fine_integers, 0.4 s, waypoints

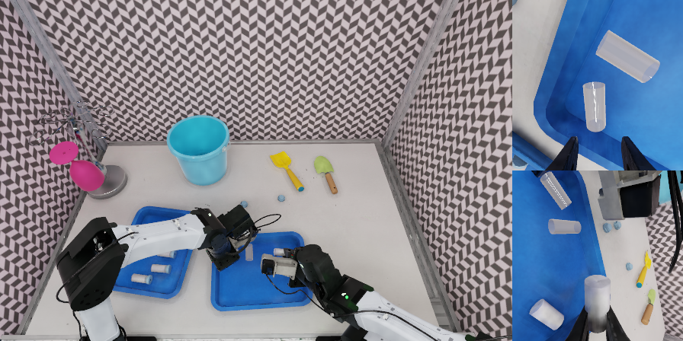R 224 -138 96, 71 41 -57, 68 -17 72, 16. L 240 42 46, 19 -2 -98, -83 -53 -15, 41. Camera -124 -63 881, 64 1 -77, 0 -100 -1
22402,-13845,9596,18143,18418,13053,1575,24012,4151,4627,-26702,14785,-2704,4146

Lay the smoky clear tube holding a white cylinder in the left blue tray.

23750,-13918,13129,13434,20523,15002,1348,25105,3758,5016,-26586,14208,-3414,4208
